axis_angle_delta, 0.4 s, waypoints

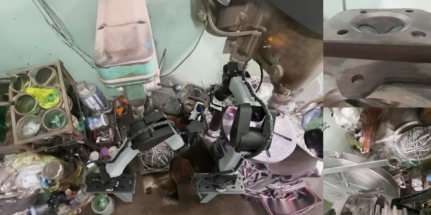R 349 -227 79, 25 26 -93, -96 22 -19, 77. L 340 -131 50, 100 -4 -4, -5 -94 -33, 88. Camera -184 -11 817, 56 3 -83, 1 -100 -3

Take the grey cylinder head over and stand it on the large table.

right position: 0.3 1.0 -1.8; rotation: 0.72 0.69 0.04 1.2; gripper: 7.8
left position: 0.0 0.0 -0.1; rotation: 0.97 0.22 -0.13 0.1; gripper: 4.7
